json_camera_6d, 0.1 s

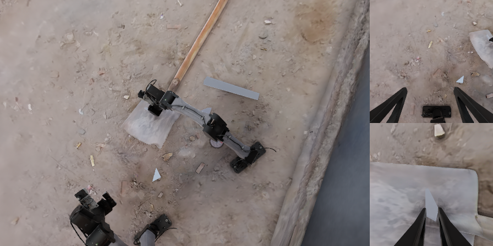R -171 -73 1446, -44 21 87, 44 -80 41, 24. L -367 328 1144, -29 -28 92, 80 -60 7, 92. Camera 1484, 0 -13 -99
{"right": {"position": [-0.171, -0.073, 1.446], "rotation": [-0.785, -0.562, -0.262, 0.437, -0.802, 0.408], "gripper": 0.024}, "left": {"position": [-0.367, 0.328, 1.144], "rotation": [-0.534, -0.749, -0.393, 0.795, -0.602, 0.067], "gripper": 0.092}}

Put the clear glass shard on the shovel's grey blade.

{"right": {"position": [-0.184, -0.070, 1.438], "rotation": [-0.781, -0.543, -0.308, 0.400, -0.814, 0.422], "gripper": 0.008}, "left": {"position": [-0.367, 0.328, 1.144], "rotation": [-0.534, -0.749, -0.393, 0.795, -0.602, 0.067], "gripper": 0.092}}
